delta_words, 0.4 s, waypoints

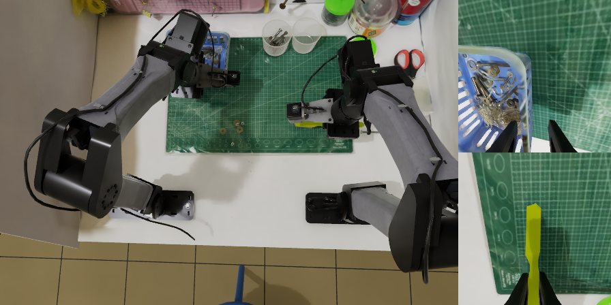R 174 797 199, -14 99 -1, 3 1 100, 13. L -136 800 317, 2 96 27, -9 27 -96, 35. Camera 844, -6 98 17, 100 6 0

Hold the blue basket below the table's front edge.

R away 1 tipaway 0 close 13 L right 2 down 4 away 3 tipaway 1 ccw 1 tipright 1 open 1
